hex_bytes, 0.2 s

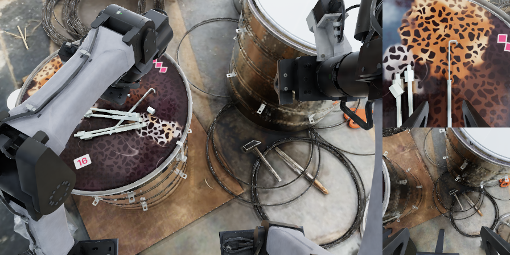R 206 411 256, -6 88 47, 100 1 9, 92. L -191 545 320, -54 82 18, 26 -4 97, 45. Camera 1038, 1 93 37, 100 -1 0

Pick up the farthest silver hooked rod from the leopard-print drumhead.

8008008008008008000007D181483381F7FE816863
